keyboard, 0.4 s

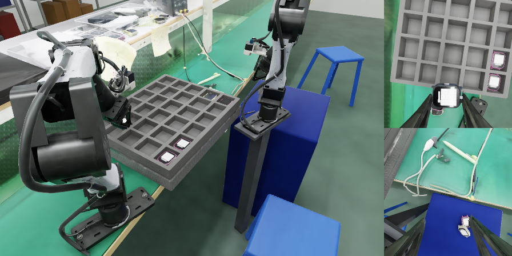R 266 492 982, -50 84 21, 27 -8 96, 77. L -203 430 572, 19 91 36, 89 0 -45, 51. Camera 581, 0 62 78, 100 0 0

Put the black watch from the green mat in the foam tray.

R> d78 f47 w15 i6 e30 j10 L> d1 f40 w3 e2 x11
